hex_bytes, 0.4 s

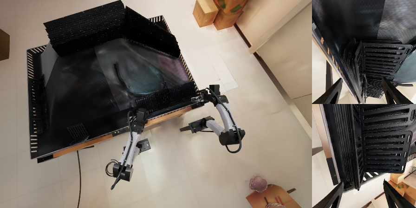R 365 926 337, -32 86 40, -23 -48 85, 74. L -103 925 178, 1 85 52, -22 -50 83, 73. Camera 1072, 0 96 28, 100 0 0

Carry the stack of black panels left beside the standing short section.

8027F281780080D7CC3507FC7F98157E98007BD34D
